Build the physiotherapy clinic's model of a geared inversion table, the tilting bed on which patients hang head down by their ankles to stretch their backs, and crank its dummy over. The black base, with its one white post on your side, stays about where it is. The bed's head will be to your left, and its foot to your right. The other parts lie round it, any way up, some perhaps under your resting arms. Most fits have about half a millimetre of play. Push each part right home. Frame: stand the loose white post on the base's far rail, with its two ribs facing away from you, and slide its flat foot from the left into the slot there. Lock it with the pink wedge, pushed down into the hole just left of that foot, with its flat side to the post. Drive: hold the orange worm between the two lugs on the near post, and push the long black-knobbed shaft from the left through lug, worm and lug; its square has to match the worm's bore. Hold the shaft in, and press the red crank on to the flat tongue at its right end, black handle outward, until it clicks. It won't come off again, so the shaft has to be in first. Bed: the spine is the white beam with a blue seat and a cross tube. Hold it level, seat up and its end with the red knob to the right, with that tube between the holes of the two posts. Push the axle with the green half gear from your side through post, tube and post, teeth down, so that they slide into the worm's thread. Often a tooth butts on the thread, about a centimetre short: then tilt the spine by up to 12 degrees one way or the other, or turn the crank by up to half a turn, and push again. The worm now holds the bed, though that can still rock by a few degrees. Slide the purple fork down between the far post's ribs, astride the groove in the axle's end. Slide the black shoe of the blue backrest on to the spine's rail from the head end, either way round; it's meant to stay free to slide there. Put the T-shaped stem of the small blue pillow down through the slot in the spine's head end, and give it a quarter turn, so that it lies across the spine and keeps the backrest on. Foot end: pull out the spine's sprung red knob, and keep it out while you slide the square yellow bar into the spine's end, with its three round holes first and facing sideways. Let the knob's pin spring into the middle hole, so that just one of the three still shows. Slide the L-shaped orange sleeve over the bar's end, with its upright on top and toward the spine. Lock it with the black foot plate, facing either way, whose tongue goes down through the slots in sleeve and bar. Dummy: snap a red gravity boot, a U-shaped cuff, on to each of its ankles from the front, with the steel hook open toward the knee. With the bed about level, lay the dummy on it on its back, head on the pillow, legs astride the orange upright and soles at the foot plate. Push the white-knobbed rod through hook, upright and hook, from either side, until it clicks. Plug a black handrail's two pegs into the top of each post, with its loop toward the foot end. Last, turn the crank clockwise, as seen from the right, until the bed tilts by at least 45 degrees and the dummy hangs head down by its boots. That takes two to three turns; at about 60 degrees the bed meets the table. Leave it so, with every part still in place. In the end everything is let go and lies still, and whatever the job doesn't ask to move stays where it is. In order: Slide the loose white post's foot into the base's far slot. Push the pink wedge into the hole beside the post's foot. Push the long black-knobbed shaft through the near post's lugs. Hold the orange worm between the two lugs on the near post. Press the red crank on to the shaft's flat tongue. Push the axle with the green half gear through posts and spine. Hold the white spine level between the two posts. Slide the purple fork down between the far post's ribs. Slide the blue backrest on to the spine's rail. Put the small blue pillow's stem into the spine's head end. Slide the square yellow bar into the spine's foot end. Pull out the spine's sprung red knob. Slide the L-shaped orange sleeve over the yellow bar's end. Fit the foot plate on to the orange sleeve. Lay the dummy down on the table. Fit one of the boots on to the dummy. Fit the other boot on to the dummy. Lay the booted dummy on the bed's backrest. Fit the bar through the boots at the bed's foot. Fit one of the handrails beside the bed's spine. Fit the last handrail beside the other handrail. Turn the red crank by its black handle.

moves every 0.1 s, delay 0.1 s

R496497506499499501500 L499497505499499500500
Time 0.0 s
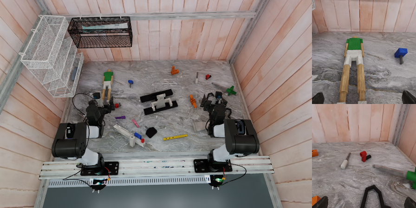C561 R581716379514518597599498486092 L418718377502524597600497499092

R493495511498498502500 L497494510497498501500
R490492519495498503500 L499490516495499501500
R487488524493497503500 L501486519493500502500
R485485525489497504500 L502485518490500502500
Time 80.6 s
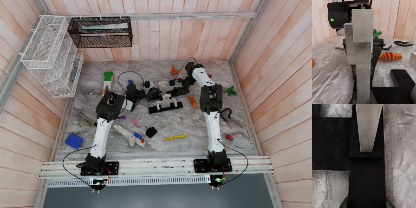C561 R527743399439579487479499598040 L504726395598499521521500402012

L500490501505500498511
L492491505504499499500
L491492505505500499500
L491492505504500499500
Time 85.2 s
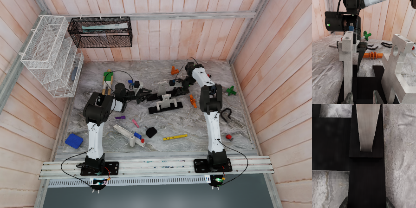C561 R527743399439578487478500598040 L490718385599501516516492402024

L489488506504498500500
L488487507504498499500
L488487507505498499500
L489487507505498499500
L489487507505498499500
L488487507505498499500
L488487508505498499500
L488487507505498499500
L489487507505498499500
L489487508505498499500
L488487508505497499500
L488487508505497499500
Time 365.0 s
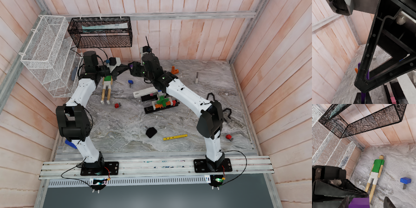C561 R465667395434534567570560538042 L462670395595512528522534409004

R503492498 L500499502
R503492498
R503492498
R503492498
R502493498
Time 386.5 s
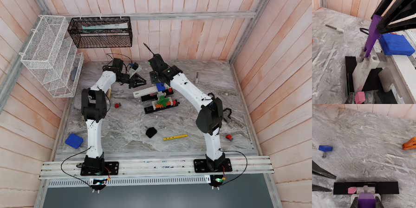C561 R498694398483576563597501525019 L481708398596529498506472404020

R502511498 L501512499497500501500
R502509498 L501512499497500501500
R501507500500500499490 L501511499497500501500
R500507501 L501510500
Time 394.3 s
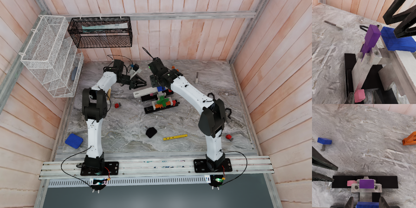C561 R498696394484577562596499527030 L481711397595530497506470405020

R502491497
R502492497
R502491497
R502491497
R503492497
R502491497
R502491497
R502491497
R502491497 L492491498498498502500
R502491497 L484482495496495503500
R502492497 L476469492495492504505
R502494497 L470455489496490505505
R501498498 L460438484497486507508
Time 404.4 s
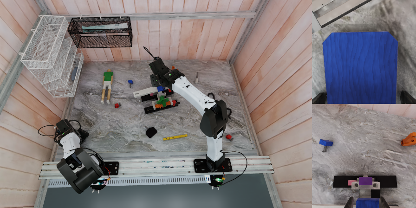C561 R499693393483576563596500526030 L383742314471595514544500590089

L496498501
L496498500
L498499500500500501500
L500500500
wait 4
L499499500500500500460
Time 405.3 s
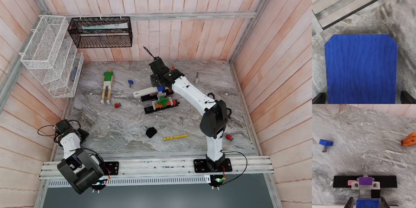C561 R499693393483576563596500526031 L383742314471595515544500590089

L499499500500500500460
L499499500500500500460
L499499501500500500460
L499499501500500500460
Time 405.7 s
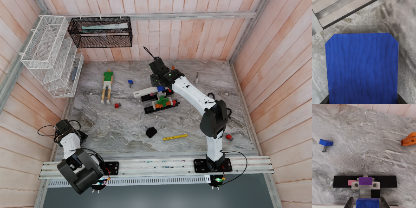C561 R499693393483576563596500526031 L383742314471595515544500590066

L499499501500500500460
hold
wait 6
R500494493501502501500 L502489502500501501490
R500489487502504502500 L504479504501503501490
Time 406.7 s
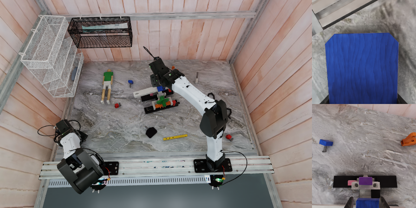C561 R499693393483576563596500526031 L383742314471595514544500590066

R501480474503508503500 L507466504501504501490
R503466464506511506500 L509459502501505501490
R503454454511518512500 L515467510497516498490
R503450448515524517500 L520479519494526494490
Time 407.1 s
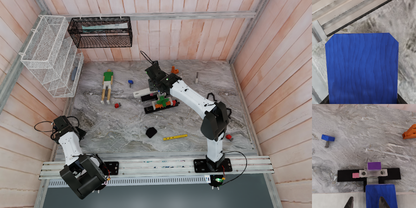C561 R497693385486575564598501521031 L383732316469593518547498588066

R496471451516529520500 L524486527492534493490
R490493459517533523500 L525487532494538494490
R481523475516533522500 L526484534496541495490
R473540486516532521500 L526481535499542496490
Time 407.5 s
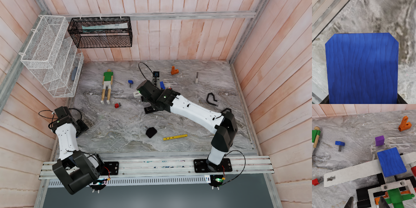C561 R492688366489564576599514502031 L388726325480596520572500570066

R467544494518528521500 L528481536499542497490
R465547497518524520500 L531483534499542497490
R468542496518520519500 L534484533499542497490
R469534497519517520500 L534484532500542496490
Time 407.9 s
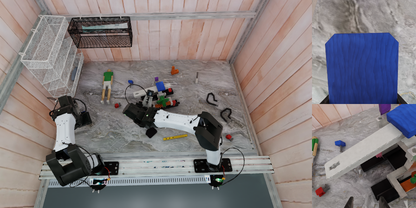C561 R480707361498554584594529483031 L395720337491597524593500536066

R472524498518515519500 L536484530500542496490
R474519498516512518500 L538485529501542496490
R481514498513510515500 L542485528502543496490
R484508499511508513500 L544486526502543496490
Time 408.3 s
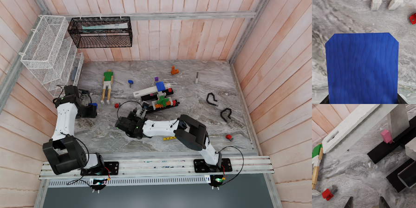C561 R470720358500542591587545479031 L404715348503597525600498497066

R491498502508506509500 L546486524502543496490
R495491503506504507500 L547486523503542495490
R498488504504503504500 L549487520503542494490
R500489504503503502500 L550488518503542494490
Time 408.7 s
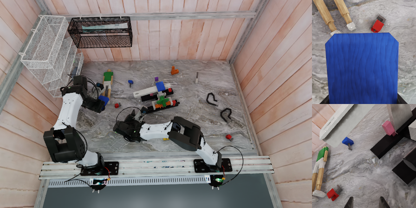C561 R467723357500538593581554478031 L416711358514596524590497457066

R501490503503502501500 L553489515504542494490
R501491503503502500500 L554489513504542493490
R501491503503502500500 L553489509504541493490
R502492503502502499500 L552490508504539493490
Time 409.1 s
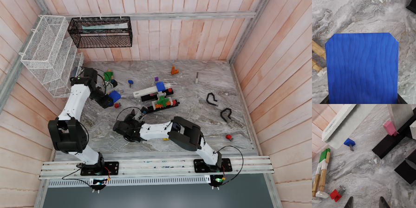C561 R466722357500537593580556478031 L430708365525595519567497425066

R502492503502502499500 L547491504504535493490
R502492503502502499500 L544493501503531492490
R502492502502502499500 L536494498502526493490
R502492503502502499500 L531495497501522493490
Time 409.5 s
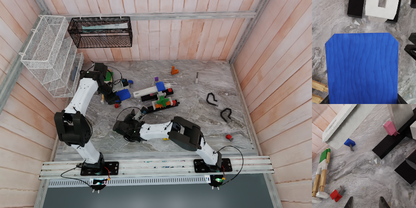C561 R466722357500537593580556478031 L443706369534593514539500408066

R502492503502502499500 L518495498502514495490
R502492503502502499500 L507496500503507497490
R502492502502502499500 L503496499502504497490
R502492503502502499500 L503497498501503497490
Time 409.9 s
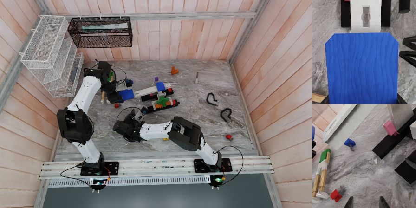C561 R466722357500537593580556478031 L447706370536592512528502404066

R502493502 L504497498501503497490
R502495502 L505497497501502497490
R502495502 L505497497500502497490
R502495502 L504497497500502497490
R502495502 L504497497500502497490
R502495502 L504497497500502497490
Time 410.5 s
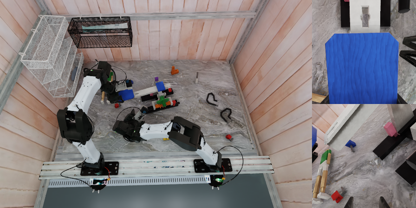C561 R466721357500536593580557478031 L447706370536592512527502404066

R502496502 L504497497500502497490
R502498501 L504497497500502497490
R502499501 L505497497500502497490
L505497497500502497490
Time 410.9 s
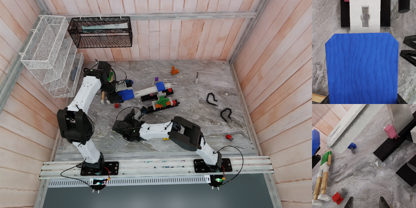C561 R467720358501535594580556478031 L447706370536592512527502404066

L505497497500502497490
L504497497500502497490
L509499498499502496490
L514501500498502496490
L516501500498502495490
L517501501498502495490
L517500500498501495490
L516499501498501495490
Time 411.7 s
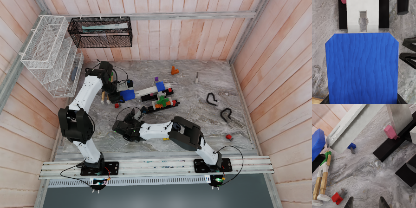C561 R467720358501535594580556478031 L449707371537592511526501403066

L513499501499501495490
L511499501499501495490
L509499500499501495490
L509499500499501496490
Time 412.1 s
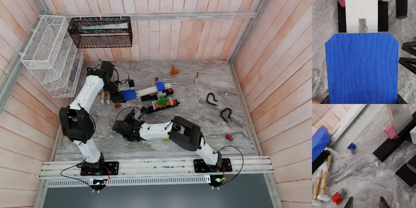C561 R467720358501535594580556478031 L450707371538592510526500403066

L502499501500500498490
L496500502500499499490
L497500502
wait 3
L506500500499500498490
L513500500499501497490
L515499501499501497490
L514498503499501496490
L514498502500501496490
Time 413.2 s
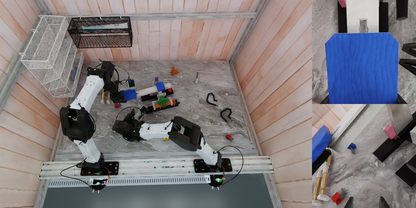C561 R467720358501535594580556478031 L451707371538592510526500403066

L513498501500501496490
L514498501499501496490
L514498501499501496490
L513498501500501496490
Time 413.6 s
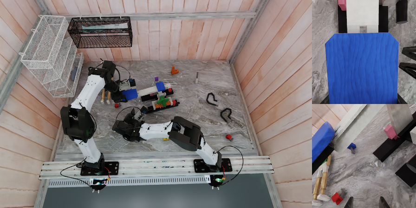C561 R467720358501535594580556478031 L452707372538592510526500403066

L511498500500501496490
L505498501500500498490
L499498501501499500490
L499499500
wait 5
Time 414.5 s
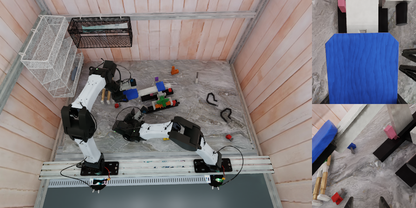C561 R467720358501535594580556478031 L453707372539592510526499403066

hold
L500497500
L500497500
L500497500
L500497500
L500497500
L500497500
L509498502500501499490
L517500505
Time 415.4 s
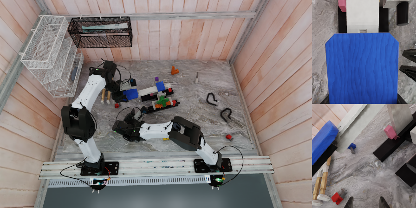C561 R467720358501535594580556478031 L453707372539592510526499404066

L520499506501502498490
L521500508
L518503508
L520503509
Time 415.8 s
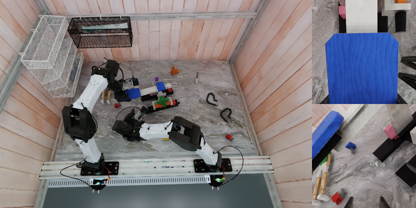C561 R467720358501535594580556478031 L456706373539591511526501404066

L519504507499503498490
L516504506500503498490
L507504504
L502503503499501498490
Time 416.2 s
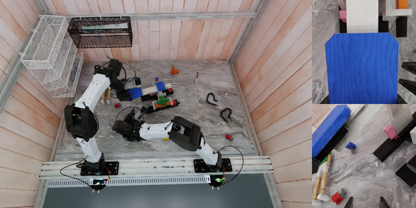C561 R467720358501535594580556478031 L459706374538592511526501403066

L502503503
L502503503
L504503502
L504503502
L504503502
L504503502
L504503502
L504503502
L504503502
L503502501
L502501501
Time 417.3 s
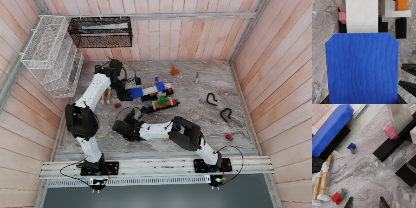C561 R467720358501535594580556478031 L460707374540591510525500403066

hold
hold
hold
L509501501
L518501501498501500490
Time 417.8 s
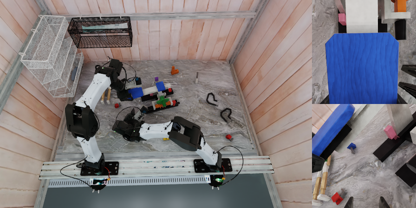C561 R467720358501535594580556478031 L460707374540591510525499403066

L520500502
L521500501
L516500500497498501490
L516500500497498501490
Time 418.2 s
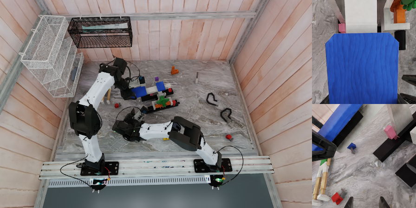C561 R467720358501535594580556478031 L465706376541591509523499403066

L517500500498498501490
L517500500498498501490
L512500499498498502490
L508501498
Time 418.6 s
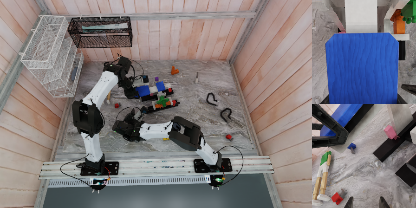C561 R467720358501535594580556478031 L470706377541591509524499403066

L499500498499498502490
L493499500500497502490
L493500500501497502490
L494500499500497502490
L495500498
L495500498
L495500498
L495500498
L495500498
L495500498
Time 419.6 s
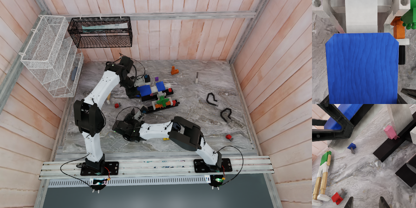C561 R467720358501535594580556478031 L471706377541591509524499403066

L496499498
L496499498
L496499499
L496499499
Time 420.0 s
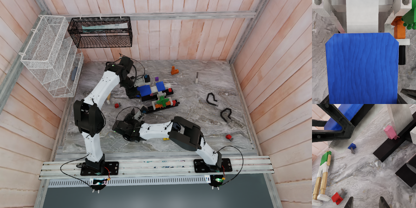C561 R467720358501535594580556478031 L471706377541591509525499403066

L496499499
L496499499
L507500500499500500490
L519502501497501499490
L522501502
L524502505
L526503505
L524502505499501499490
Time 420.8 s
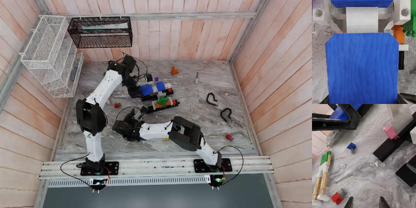C561 R467720358501535594580556478031 L475705378539591509526498403066

L520503504
L517503503
L514503502
L514504502
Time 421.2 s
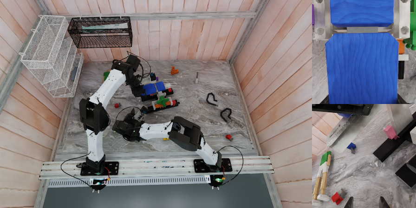C561 R467720358501535594580556478031 L479705379539592509526499404066

L512504501
L511504501
L506502502500501498490
L501501504501501499490
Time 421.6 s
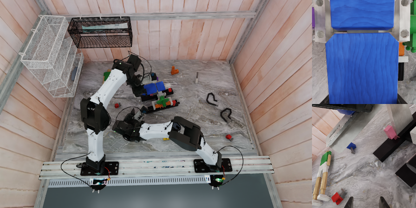C561 R467720358501535594580556478031 L479705379539592509527498404066

L501501504
L502501504
L504501502
L504501503
L504501502
L504501503
L504501502
L504501503
L504501502
L504501503
L504501503
L504501503
L504501502
L511500501500502496490
L518498500499503494490
L518500500499504494490
L518500502499504494490
L518501501499504494490
L517500501499504494490
L506500502500501497490
L497499503501499500490
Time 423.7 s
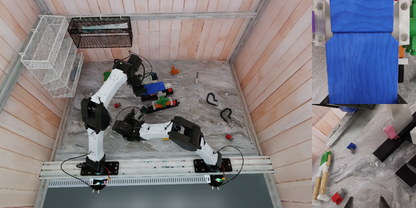C561 R467720358501535594580556478031 L480705380539591509526498404066

L498499503
L499499502
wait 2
L501499501501500499514
L501499501501500499513
L501499501501500499512
L501498500
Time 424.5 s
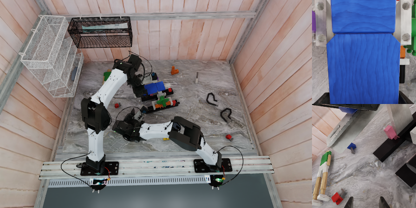C561 R467720358501535594580556478031 L480705380539591510526499404077

L501498499
L500498499
L500492498
L501486498
L500479498499501499500
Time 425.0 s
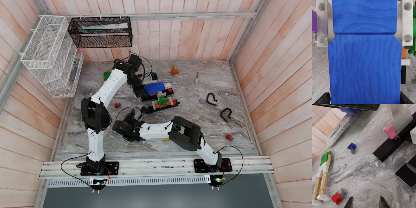C561 R467720358501535594580556478031 L480705380540591510526499404077

L500473498
L499480497
L498493495494501501500
L497508495492501503500
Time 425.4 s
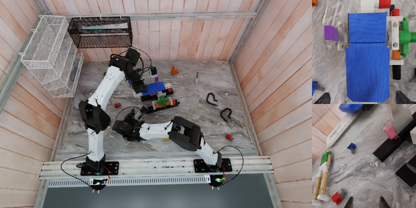C561 R467720358501535594580556478031 L481693381542589516527504404077

L497515496492500503500
L497517496493500503500
L498515498494500502500
L498514499495501502500
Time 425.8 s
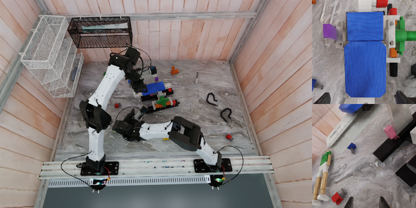C561 R467720358501535594580556478031 L480692380541590514527502404077

L499514499495501502500
L499514499495501502500
L499514500495500502500
L499514500496500502500
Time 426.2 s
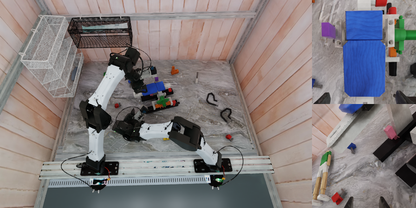C561 R467720358501535594580556478031 L480692380541590513527502404077

L499513501496500502500
L500513501496501502500
L500513501496501501500
L500513501496501501500
L500513501496500501500
L500513501496500501500
L500513501496501501500
L494509497496502503500
L488505493497503504500
L478495487498502506500
L471484483500501506500
L459472476500494506490
